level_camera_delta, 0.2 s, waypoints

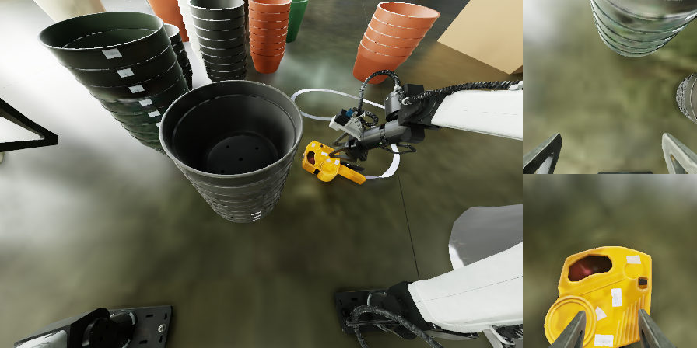R 256 372 323, -53 79 30, 44 -5 90, 49. L -344 155 145, -2 88 48, 100 0 3, 94. Camera 456, 2 86 51, 100 -3 0

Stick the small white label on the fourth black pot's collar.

R493503506501496505499
